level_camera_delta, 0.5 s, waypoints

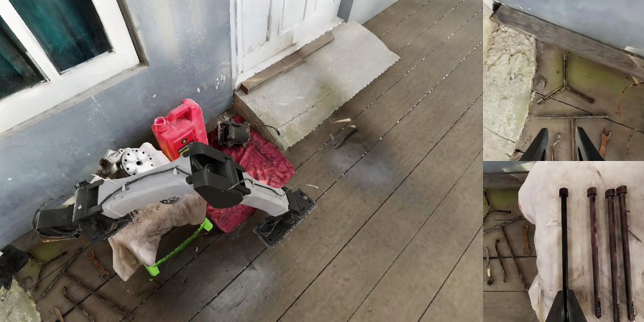R -358 690 231, -31 90 32, 76 3 65, 5. L -695 833 144, -43 88 22, 47 1 88, 29. Camera 1014, -1 85 52, 100 1 0

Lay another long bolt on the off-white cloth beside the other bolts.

R500502509504498498495 L500500500500500500501
